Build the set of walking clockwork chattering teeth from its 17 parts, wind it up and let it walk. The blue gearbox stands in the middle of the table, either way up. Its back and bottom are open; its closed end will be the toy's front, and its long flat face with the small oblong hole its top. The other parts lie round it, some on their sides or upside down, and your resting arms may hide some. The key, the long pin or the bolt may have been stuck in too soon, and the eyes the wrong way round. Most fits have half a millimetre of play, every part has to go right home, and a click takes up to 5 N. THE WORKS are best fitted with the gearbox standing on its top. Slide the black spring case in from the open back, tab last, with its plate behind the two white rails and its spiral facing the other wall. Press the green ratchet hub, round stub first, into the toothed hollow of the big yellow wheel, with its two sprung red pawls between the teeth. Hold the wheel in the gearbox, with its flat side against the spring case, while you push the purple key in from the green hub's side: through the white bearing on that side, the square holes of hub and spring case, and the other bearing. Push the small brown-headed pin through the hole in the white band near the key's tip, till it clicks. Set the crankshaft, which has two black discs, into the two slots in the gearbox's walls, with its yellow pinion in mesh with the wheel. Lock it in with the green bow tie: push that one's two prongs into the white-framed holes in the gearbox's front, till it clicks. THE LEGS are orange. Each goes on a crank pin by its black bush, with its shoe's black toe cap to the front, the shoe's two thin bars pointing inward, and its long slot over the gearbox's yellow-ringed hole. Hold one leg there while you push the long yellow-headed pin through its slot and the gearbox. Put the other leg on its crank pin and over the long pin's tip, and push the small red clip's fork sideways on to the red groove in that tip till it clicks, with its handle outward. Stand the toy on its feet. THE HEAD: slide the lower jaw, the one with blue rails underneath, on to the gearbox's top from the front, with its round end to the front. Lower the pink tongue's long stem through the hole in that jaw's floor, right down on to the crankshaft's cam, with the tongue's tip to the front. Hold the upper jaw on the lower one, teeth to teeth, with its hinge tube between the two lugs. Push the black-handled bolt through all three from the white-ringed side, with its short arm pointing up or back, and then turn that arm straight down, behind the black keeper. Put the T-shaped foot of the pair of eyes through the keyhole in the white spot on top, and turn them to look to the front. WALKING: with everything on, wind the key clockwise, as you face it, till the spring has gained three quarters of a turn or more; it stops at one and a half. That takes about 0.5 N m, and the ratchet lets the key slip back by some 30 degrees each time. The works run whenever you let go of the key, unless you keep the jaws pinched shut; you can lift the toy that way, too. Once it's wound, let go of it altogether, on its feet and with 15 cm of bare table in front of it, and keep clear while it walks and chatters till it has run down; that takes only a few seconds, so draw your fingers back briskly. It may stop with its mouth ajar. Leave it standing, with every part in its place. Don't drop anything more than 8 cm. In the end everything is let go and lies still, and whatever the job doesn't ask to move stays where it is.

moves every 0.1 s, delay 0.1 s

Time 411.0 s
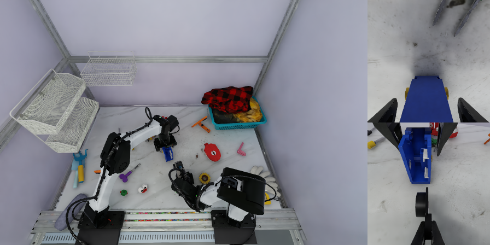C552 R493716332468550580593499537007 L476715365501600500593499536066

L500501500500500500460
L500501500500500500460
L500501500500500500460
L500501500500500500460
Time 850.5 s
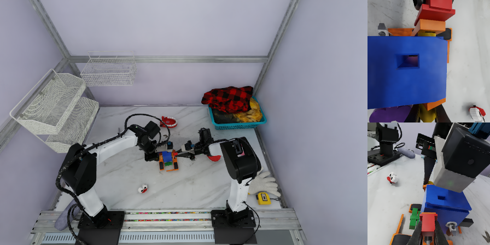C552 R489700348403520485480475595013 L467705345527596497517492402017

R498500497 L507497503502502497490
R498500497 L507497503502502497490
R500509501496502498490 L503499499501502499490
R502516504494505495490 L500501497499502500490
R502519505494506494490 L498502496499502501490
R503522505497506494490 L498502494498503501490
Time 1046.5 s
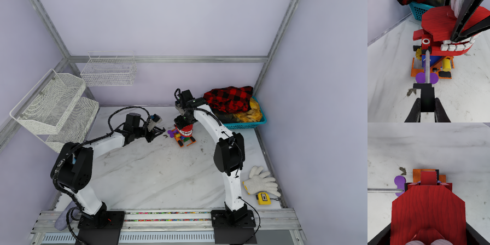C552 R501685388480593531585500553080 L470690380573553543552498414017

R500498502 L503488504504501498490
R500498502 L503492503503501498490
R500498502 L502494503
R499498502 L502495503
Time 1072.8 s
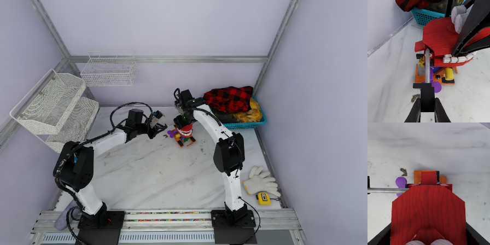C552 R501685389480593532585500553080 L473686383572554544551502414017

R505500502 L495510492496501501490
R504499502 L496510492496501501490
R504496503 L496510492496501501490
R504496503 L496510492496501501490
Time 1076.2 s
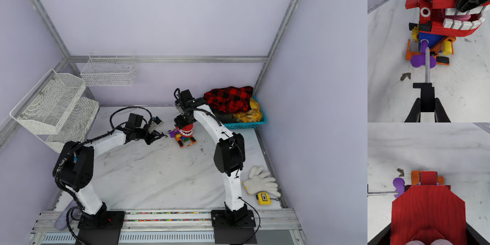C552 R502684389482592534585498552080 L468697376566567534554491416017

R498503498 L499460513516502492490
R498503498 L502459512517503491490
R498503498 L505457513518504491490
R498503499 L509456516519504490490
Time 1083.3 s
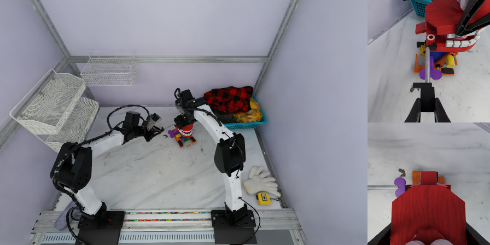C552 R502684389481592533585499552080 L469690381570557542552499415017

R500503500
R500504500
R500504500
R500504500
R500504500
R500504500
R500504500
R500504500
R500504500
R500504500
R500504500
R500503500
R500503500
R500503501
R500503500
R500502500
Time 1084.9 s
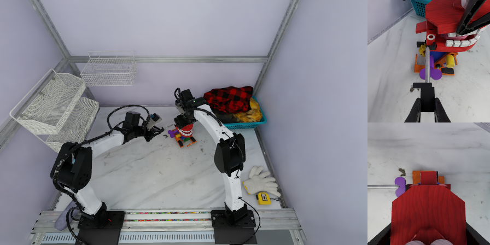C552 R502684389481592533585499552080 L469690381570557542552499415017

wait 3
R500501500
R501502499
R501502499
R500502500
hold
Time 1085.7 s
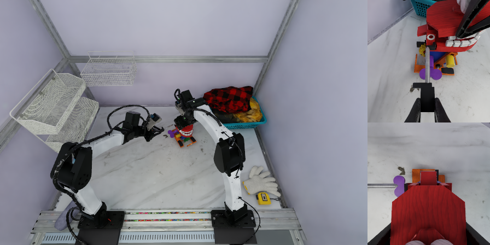C552 R502685388481593532585499552080 L469690381570557542552499415017

R500498501
R500498501
hold
R500497501
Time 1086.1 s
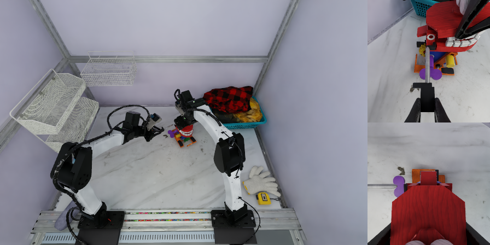C552 R502686388481593532585499552080 L469690381570557542552499415017

R500497500
R500497500
R500497500
R500497500
R500497500
R500497500
R500498500
R500497500
R500497500
R500498500
R500498500
R500498500
R500498500
R500498500
R500498500
R500498500
R500498500
R500498500
R501498500 L502499500
R500498500 L504497501499500501490
R500498500 L507496501499500502490
R500498500 L507495502499500503490
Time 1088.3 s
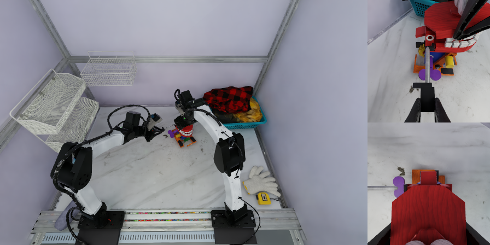C552 R502686389481593532585499552080 L469690381571557542552499414017

L506497501498500504490
L505499501497500504490
L502502500497500504490
L500504499497500503490
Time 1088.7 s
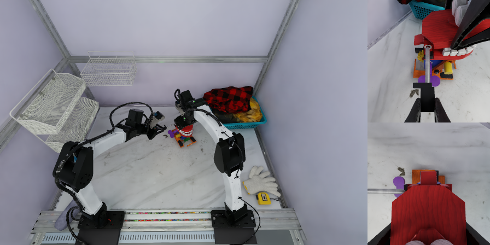C552 R502685389481593533585499552080 L472687382570559541551500414017

L498505498498499502490
L498504498
L498503499
L498503498
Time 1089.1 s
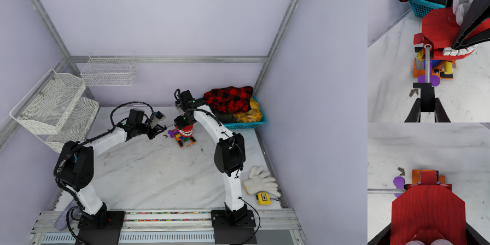C552 R502685389481593533585499552080 L473688382569560541551500414017

L498503498
L499502498
L499502498
L499502498
hold
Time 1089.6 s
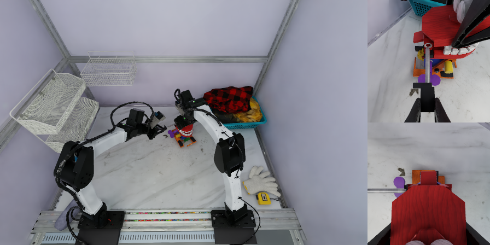C552 R502685389481593533585499552080 L472688382568560541552500414017

hold
L500502499
R500499499 L501502499
L502502499
L502502499
L503502500
R500499500 L503502502
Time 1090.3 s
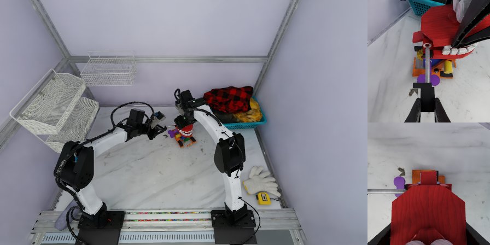C552 R502685389481593533585499552080 L473688382568561541551500414017

L504502503
L504501503
L504501504
L503499505
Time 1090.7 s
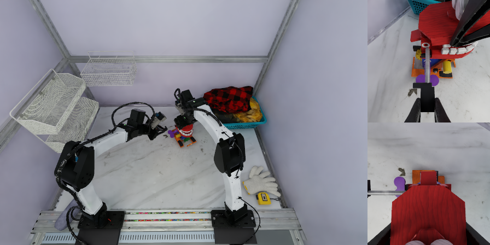C552 R502685389481593533585499552080 L473689381568561540551500414017

L503498505
L503498505
L502497505
L502496505
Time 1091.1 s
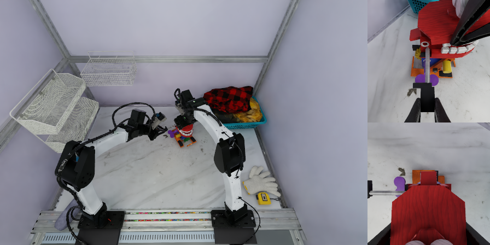C552 R502685389481593533585499552080 L474690381568562540551500414017

L502496505
L502495504
L501496503
L501496503
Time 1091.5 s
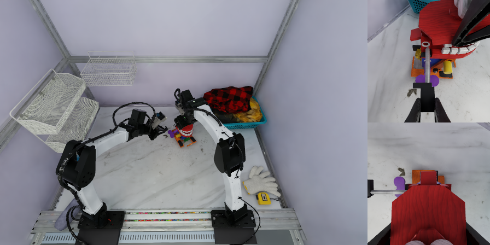C552 R502685389481593533585499552080 L474690382568562540551499414017

L501496503
L501496502
L501496502
L501496502
L501496502
L501496502
L501497502
L501497502
L501497502
L501497502
L501497501
L501498501
L501498501
L501498501
L501498501
L501498501
L501498501
L500497501
L500497501
L499497501
L499496501
L499495501
L499495501
L499495502
L499494502
L500495502
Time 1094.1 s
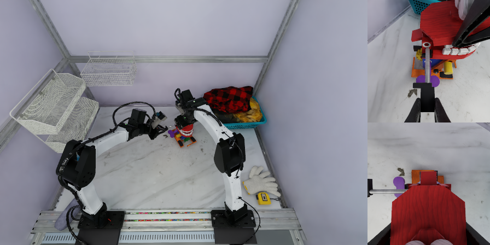C552 R502685389481593533585499552080 L474689382568561540552499414017

L500495502
L500497501
L499501498
L499502498
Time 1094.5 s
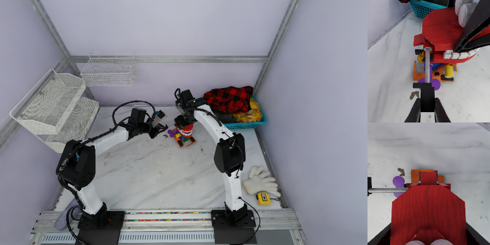C552 R502684389481592533585499552080 L474688383568560542552501414017

L499502498
L499502498
L499501498
L499501498
L500502498
L500502498
L500502498
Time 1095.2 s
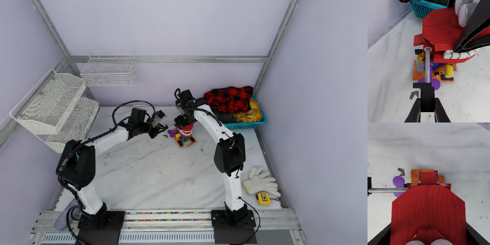C552 R502685389481593533585499552080 L474688383568561541552500414017

L500502498
L500502498
L500502498
L500501498
L500501498
L500501498
L500501498
L500501498
L500501498
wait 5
L500501500
L501501501
L502501501
L503501502
L504501503
L505501504
L507502505
L508502506
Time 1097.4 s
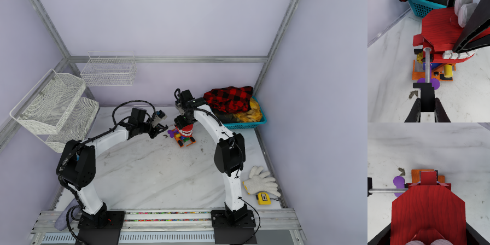C552 R502685389481593533585499552080 L474688383568561540551500414017

L508501506
L508501506
L507501505
L506501504
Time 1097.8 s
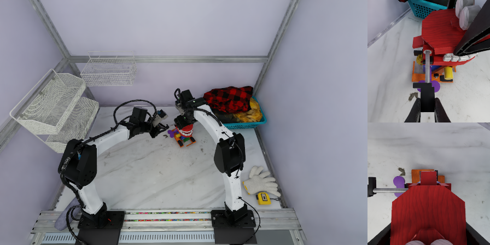C552 R502685389481593533585499552080 L476688384568561540551499414017

L505501503
L504501503
L504501503
L504501503
L504501503
L503501503
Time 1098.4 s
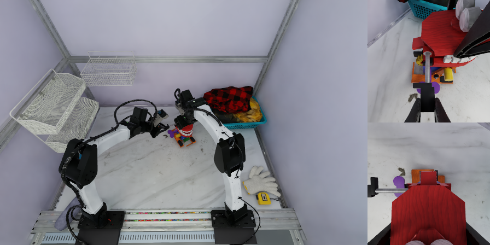C552 R502685389481593533585499552080 L476688384568561540551499414017

L501501502
hold
hold
hold
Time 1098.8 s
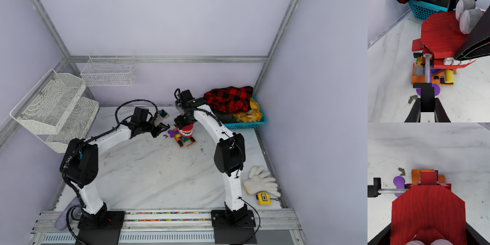C552 R502685389481593533585499552080 L477688385568561541551500414017

L500500501500500502490
L501500501500500503490
L501500501500500503490
hold
L500500500
L503500502
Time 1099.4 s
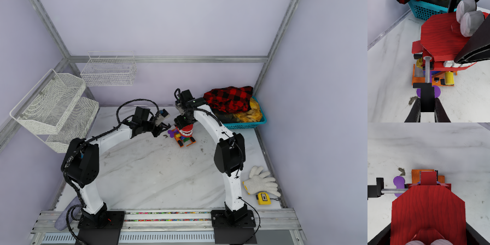C552 R502685389481593533585499552080 L478688385567561541551501414017

L503501502
L504500502
L504500502
L503500502
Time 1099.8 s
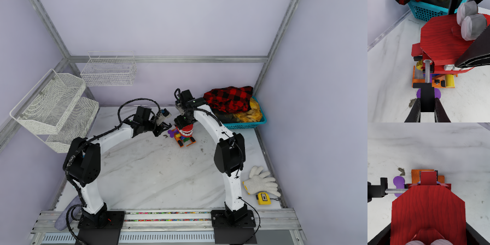C552 R502685389481593533585499552080 L480687386567562541551501414017

L503501502
L504501502
L503501502
L504500502
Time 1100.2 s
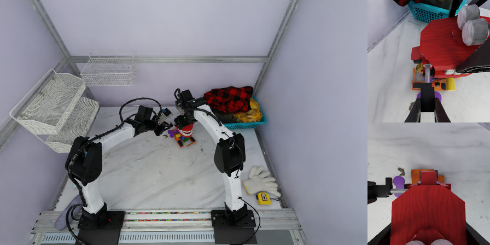C552 R502685389481593533585499552080 L481687387567562541551502414017

L504501503
L503501502
L504501502
L505501503
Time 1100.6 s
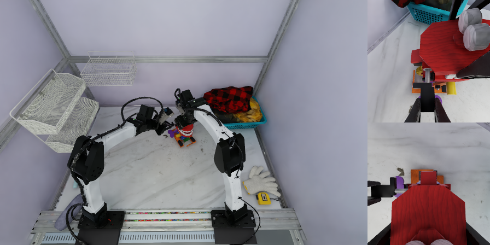C552 R502685389482593533585498552080 L483687388567562541551502414017

L505501503
R498500499 L506501503
R497500497 L500500500500500500490
R496500497 L500500500
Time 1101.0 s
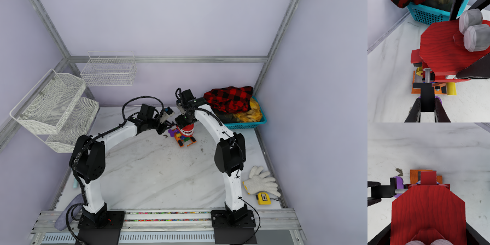C552 R503684389482592533586498551080 L484687389567562540550501414017

R496500497
R496500497
R495501496499498501490 L500500499
R492501495498497501490 L500499498
R490501493498497502490 L500498498
R489500492498496502490 L500497497
R489501492498496502490 L501497496
R489501493498496502490 L501496495500499500490
R489501493498496502490 L501497496
R489501492498496502490 L500497497500501501490
R489501493498496502490 L499498498501501500490
R489501493498496502490 L499499499501501499490
R489501493498496502490 L500498498501500498490
R489501493498496502490 L500497497501499498490
R489501493498496502490 L501497496501499499490
R489501493498496503490 L501496495500499500490
R489500493498496503490 L501497496500500501490
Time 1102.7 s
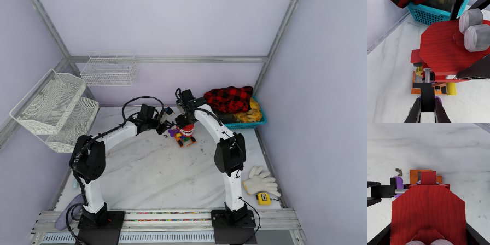C552 R503684389482592534586498551080 L484687389567562540551501414017

R489501493498496503490 L500497497500501501490
R489501493498496503490 L500497497
R489501493498496503490 L500497497501500500490
R489501493498496503490 L500497497
R489501493498496503490 L500497497
R489501493498496503490 L500497497
R489501493498496503490 L500497497
R490501493498496503490 L500497497
R490501493498496503490 L500497497
R490501493498496503490 L500497497
R490500493498496503490 L500497497
R493500494498497502490 L500498497
R495500496498498501490 L499499497500500500490
R498500498499499501490 L498501497499499501490
R498500498 L498501497
R498500498 L498501498
R498500498 L498501497
R498500498 L498501497
R498500498 L498501497
R498500498 L498501497
R498500498 L498501497
R499500498 L498501497
L498501498
R503500502 L498501498
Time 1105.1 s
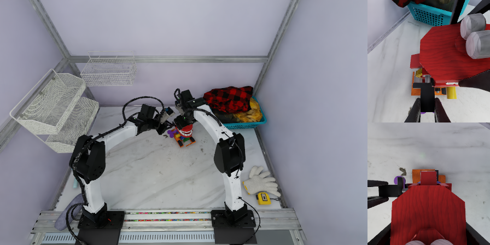C552 R501685388480593532585500553080 L484688389567562541551501414017

R505500502 L497500498
R505500502 L497500498
R505500502 L498500498
R505500502 L498500498
R505500502 L498501498
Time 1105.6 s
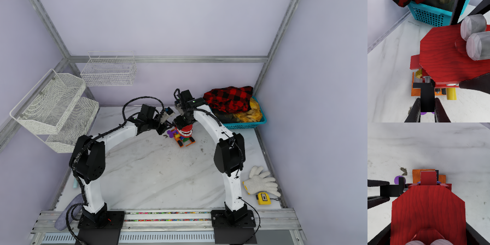C552 R501685388480593532585500553080 L484687389567562541552501414017

R505500502 L498501498
R505500502 L499501499
R505500503
R505500503
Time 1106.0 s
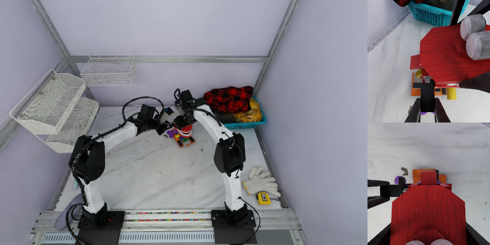C552 R501685388479593532584501554080 L484687388566562541552501414017

R505499502
R504500502
R504500502
R503500502
R503500502
R502499501
R502500501
L502500500
L505500502
L507500503
L509500505
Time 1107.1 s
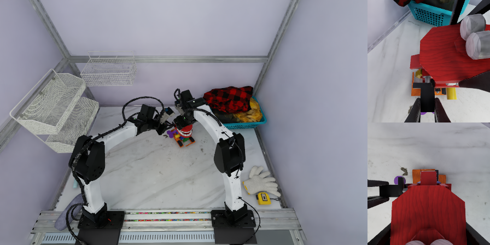C552 R501685388479593532584501554080 L483687388566563541552501414017

L511500507
L513500508
L512500508
L512501508
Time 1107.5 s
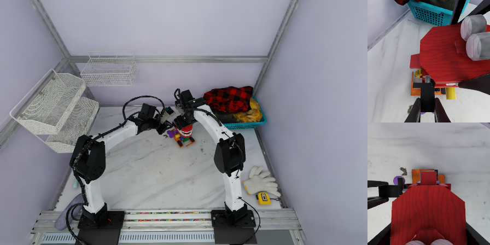C552 R501685388480593532585500553080 L484687388566564540552500414017

L511501507
L510501507
L510501507
L510501507
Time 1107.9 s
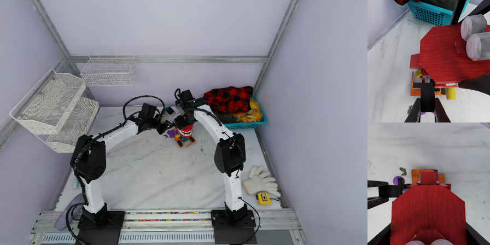C552 R502685388480593532585500553080 L484687389566564540552500414017

L509501506
R498500499 L500500500500500500490
R497500498 L500500500
R496500498
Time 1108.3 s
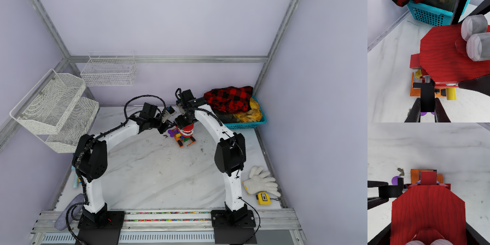C552 R503685389481592533585499552080 L485687389566564540551501414017

R496500498
R490500494498497502490 L505497501502501499490
R490500494498497502490 L505496501
R490500494498497502490 L504497501
R491500494498497502490 L504497501
R491500495499497501490 L504497501
R491500495499497501490 L504497501
R492500495499498502490 L505496501
R492500495498498502490 L505496501
R492500495498498502490 L505496501
R492500495498498502490 L505496501
R495500497499499501490 L504497501
R498500499 L503498501
R500500500500500500490 L503498501
R503500501500501499490 L502499501
R506500503500502499490 L502500501
R506500503 L502500501
R506500503 L502500501
R506500503 L502500501
R506500503 L502500501
R505500503 L502500501
R505500503
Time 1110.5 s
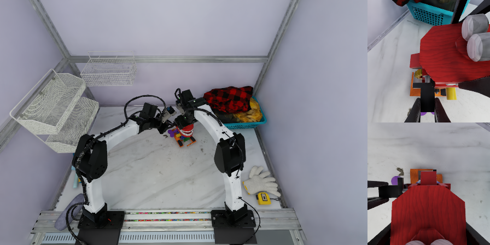C552 R503684389482593533585498552080 L485687389566564540551500414017

R504500503
R504500503
R502500503
R502500503
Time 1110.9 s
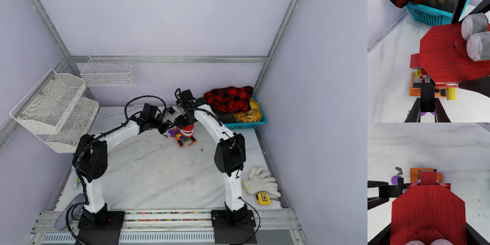C552 R503684389483593533586497552080 L486687389567563540551501414017

R502500503
R501500503
R500500502 L498500501
hold
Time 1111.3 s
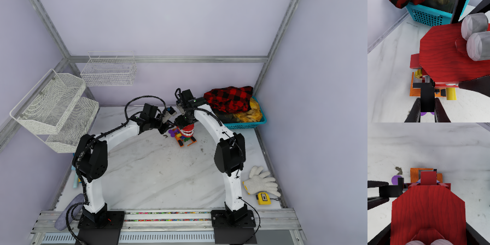C552 R503684389483593533586497551080 L486688389567563540551501414017

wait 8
R493501498500498502490 L505496501501500499490
R493501498 L505496500
R493501498 L503496501
R495501499 L503496502
R495501499 L503496502
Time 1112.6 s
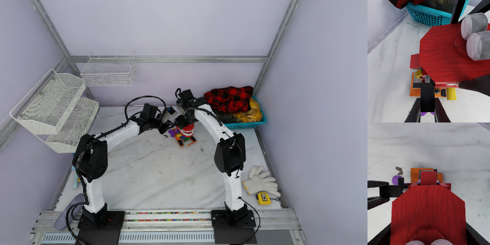C552 R503684389482593533586498551080 L486688389567562540551502414017

R495501499 L503496502
R495501499 L503496502
R495501499 L503496502
R495501499 L502496502
R495501499 L502496502
R496501499 L502496501
R497500498 L502496500
R498500498 L502496500
R499500498 L502496499
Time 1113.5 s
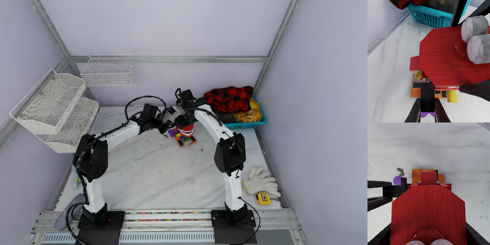C552 R502685389481593533585499552080 L486688390567562541551502414017

R499500498 L502496499
R499500498 L502496499
R500499498 L502496499
R500500498 L502496499
L502496499
L502496499
R501500498 L502496499
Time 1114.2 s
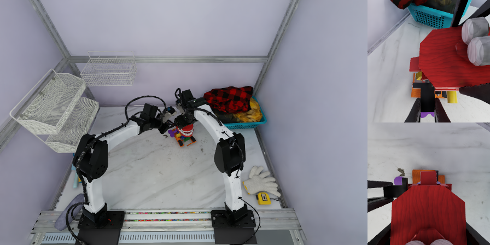C552 R502685389481592533585499552080 L486688390566562541552502414017

R501500498 L502496499
L502496499
L502497499
L502497499
